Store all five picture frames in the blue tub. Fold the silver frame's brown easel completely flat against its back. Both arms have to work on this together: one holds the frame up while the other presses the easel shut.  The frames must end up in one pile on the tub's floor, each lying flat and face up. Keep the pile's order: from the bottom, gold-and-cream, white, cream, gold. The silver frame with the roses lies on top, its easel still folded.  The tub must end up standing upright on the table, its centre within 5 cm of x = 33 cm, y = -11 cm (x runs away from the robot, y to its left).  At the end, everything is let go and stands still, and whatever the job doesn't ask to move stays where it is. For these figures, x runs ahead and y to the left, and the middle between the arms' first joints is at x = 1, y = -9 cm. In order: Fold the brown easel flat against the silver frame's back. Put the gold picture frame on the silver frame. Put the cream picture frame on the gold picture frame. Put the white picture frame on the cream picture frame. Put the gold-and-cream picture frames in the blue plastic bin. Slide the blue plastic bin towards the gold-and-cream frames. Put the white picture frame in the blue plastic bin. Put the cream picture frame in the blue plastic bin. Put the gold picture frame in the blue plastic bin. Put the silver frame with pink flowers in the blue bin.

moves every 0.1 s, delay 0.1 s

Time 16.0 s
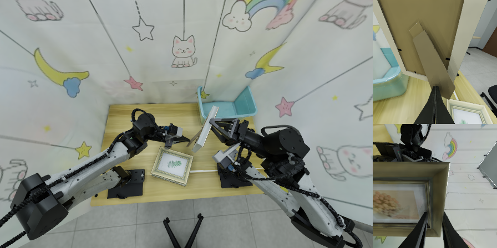C571 R519584283409499542501400501026 L509623270597515481482491402000

L510492497503497497500
L510494499503497498500
L510495499502498498500
L508496500502498498500
L508495501502498498500
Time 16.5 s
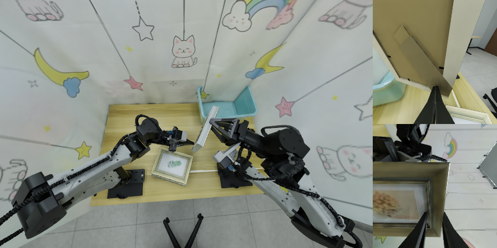C571 R519584283409499542501400501026 L513622267597514482483493402000

L509494500502498498500
R500498500 L510493498502499498500
R500496500 L511492497502499498500
R500494500 L509490497503500497500
R500492500 L508489496503501496500
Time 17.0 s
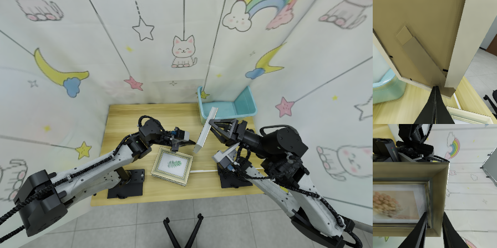C571 R519587283409502542499400503027 L515624268598516485486491401000

R500491500502500502490 L507488496503501496500
R500491500502500503490 L506487496503502496500
R500490500502500503490 L506487496504502496500
R500490500503500503490 L506487496504502496500
R500490500503500503490 L506487496504502496500
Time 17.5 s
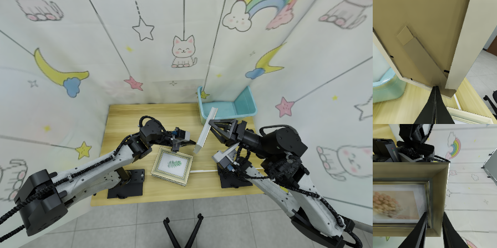C571 R519587283409503542498400503027 L515624268598516485487491401000

R500490500503500503490 L506487496504502496500
R500490500503500503490 L505487496504502496500
R500490500503500503490 L505487496504502496500
R500490500502500503490 L505487496504502496500
R500490500503500503490 L505487496504502496500
R500490500503500503490 L505487496504502496500
R500490500502500503490 L492487502504502496540
R500489500503501503490 L479487509504502496540
R506497502496504502490 L469488509503503496540
R512508503488508500490 L462490506502504497529
R517520501480510497490 L461494504499502500522
R520528499475512496490 L464499500496502503508
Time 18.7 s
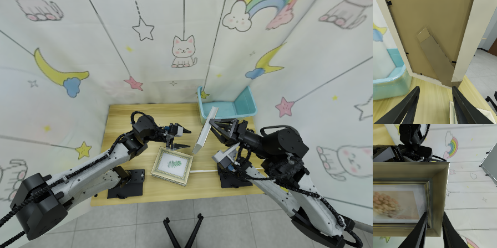C571 R519586284410501544502400507027 L508622273598513487488492401063

R521532498472513495490 L471504494490501506500
R522535497470513495490 L477508492486499509500
R522537497469513494490 L481509491483497511500
R523538496470514495490 L481509492482495512500
R524537495470514495490 L481506494481493512500
